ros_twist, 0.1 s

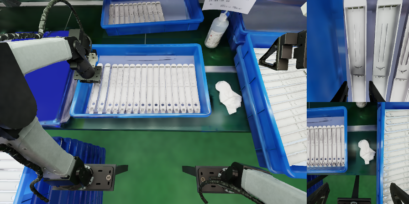R 270 -291 331, 45 2 -89, -1 -100 -3, 93. L 387 282 46, 14 9 -99, 0 -100 -9, 34. Camera 55 3 588, 39 1 -92, 2 -100 -1

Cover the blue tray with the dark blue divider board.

right_twist: {linear: {x: 0.000, y: 0.000, z: 0.000}, angular: {x: 0.00, y: 0.00, z: 0.00}}
right_gripper: {position: 0.093}
left_twist: {linear: {x: -0.116, y: 0.023, z: 0.161}, angular: {x: 0.51, y: 0.04, z: 0.04}}
left_gripper: {position: 0.034}
